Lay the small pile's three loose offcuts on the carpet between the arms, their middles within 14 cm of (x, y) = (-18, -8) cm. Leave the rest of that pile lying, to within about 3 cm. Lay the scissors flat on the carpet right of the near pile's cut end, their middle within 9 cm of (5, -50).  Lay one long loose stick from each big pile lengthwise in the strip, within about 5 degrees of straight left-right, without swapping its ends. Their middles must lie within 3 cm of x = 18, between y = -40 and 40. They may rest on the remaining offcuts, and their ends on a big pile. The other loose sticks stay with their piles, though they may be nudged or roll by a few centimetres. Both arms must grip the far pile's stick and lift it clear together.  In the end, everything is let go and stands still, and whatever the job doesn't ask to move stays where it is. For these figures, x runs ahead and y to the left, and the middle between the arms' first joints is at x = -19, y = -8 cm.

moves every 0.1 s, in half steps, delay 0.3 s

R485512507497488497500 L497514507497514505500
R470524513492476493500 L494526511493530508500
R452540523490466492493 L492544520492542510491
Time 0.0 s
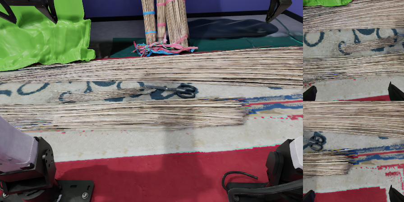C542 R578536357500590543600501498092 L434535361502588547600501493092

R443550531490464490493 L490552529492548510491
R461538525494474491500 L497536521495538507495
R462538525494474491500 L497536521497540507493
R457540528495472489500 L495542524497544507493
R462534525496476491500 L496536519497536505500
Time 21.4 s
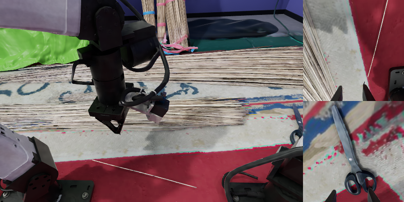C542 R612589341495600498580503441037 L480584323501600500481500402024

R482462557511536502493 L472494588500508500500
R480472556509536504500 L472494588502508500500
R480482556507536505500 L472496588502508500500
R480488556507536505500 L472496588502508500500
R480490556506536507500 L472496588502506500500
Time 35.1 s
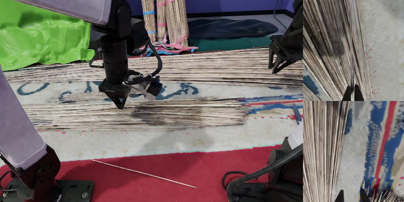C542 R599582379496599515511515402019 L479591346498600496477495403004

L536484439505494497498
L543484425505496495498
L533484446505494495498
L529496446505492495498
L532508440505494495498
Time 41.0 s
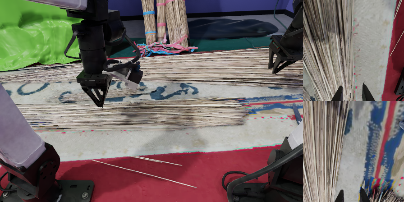C542 R599582379496599515511515402019 L465584345499599483497483401023

L448484561502498498500
L436488572500496498500
L452488552
L459504546502500500500
L462514541
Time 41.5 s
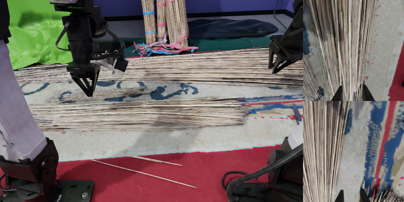C542 R599582379496599515511515402019 L455584356501598479503479402023

L460520542504498499500
L462518541
L469510538506500501500
L478508531506500501500
L485506526508502500500
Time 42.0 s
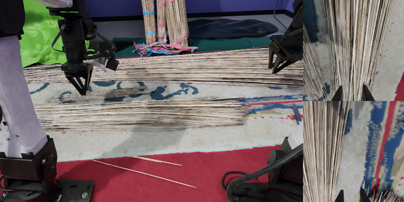C542 R599582379496599515511515402019 L448589362502597475505475403023

L486506521508500500500
L487508515
L486512509
L486516503
L486514503
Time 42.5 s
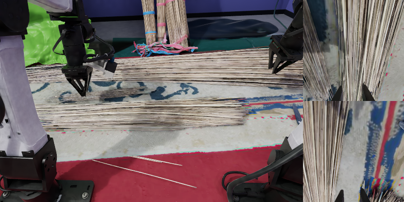C542 R599582379496599515511515402019 L446592365502597477505477403023

L486508503
L487504505
L487500505
L487500505
L487500505
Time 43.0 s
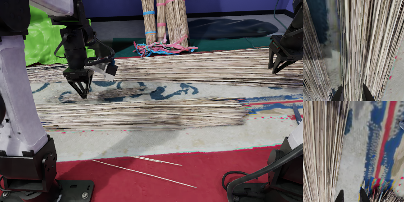C542 R599582379496599515511515402019 L446595365502597478505477403023

L487500505
L487500505
L487500505
L488498503
L495498503
L497498503
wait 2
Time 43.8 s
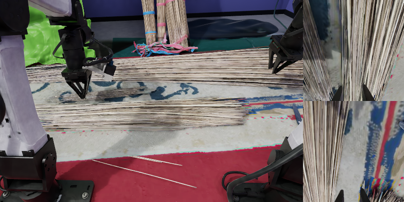C542 R599582379496599515511515402019 L445595366502597478505478403023

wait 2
L500514500
L500528500
L500536492
L500532490
L500526490
L500520492
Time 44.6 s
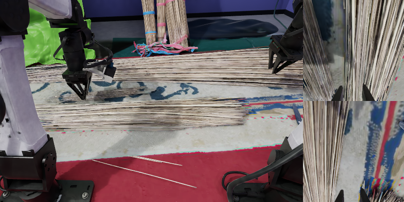C542 R599582379496599515511515402019 L445598366502598480505479402023

L502518491
L502518491
L500520492
L501516494
L501510494
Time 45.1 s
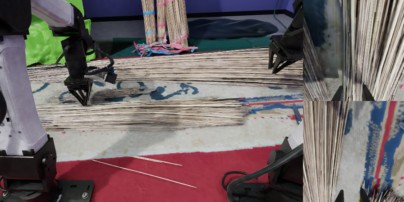C542 R599582379496599515511515402019 L445603365502598479505479402023

L501508494
L501508494
L501508494
L501508494
L501508494
L501508494
L501508494
L501508494
L501508494
L501508494
L501508494
L501508494
L501506494498498500496
L501502496
L501502496498498500478
L501502496498498500480
L501502496
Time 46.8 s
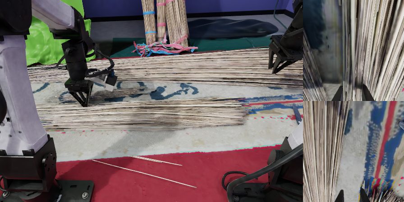C542 R599582379496599515511515402019 L445604365502598479505479402022

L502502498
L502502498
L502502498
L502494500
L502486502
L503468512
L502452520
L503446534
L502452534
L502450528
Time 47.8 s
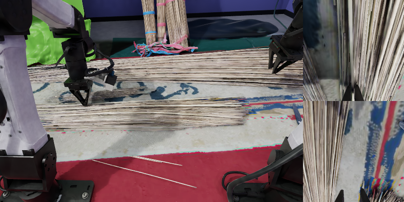C542 R599582379496599515511515402019 L445602365502597477505477403004

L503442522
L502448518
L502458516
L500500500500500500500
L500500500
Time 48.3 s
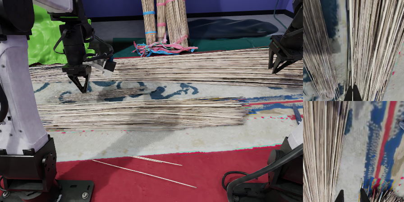C542 R599582379496599515511515402019 L445593369502597477505477403000

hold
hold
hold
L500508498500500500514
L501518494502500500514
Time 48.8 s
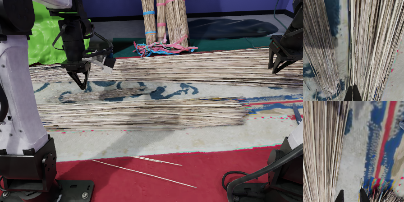C542 R599582379496599515511515402019 L445591370502597477505477403000

L500518492500500500510
L500516490500500500511
L501512494502500500511
L500514492502500500505
L501510494
L501508494
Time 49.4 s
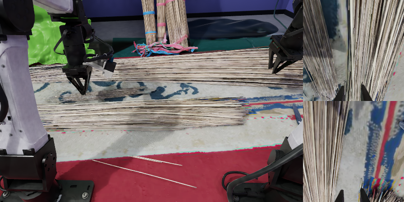C542 R599582379496599515511515402018 L445594369502597477505477403021

L501508494
L501508494
hold
L500496498
L500492500
